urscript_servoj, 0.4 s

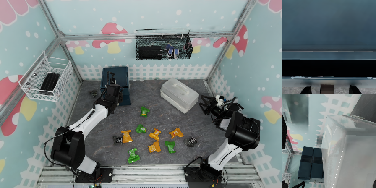R joints -31 106 41 53 -66 68, 413 -373 143, 81 58 -9, 4 -21 -98, 90. L joints -21 88 65 -14 -20 -14, 438 209 189, 81 7 -59, 9 -100 -1, 41. Camera -119 45 883, 63 0 -78, -1 -100 0
servoj([-0.5380, 1.8443, 0.7098, 0.9324, -1.1582, 1.1897]) # right
rq_move(7) # right
servoj([-0.3593, 1.5440, 1.1282, -0.2509, -0.3497, -0.2415]) # left
rq_move(142) # left

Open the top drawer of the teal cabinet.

rq_move(6) # right
servoj([-0.3552, 1.5427, 1.1307, -0.2567, -0.3457, -0.2410]) # left
rq_move(232) # left
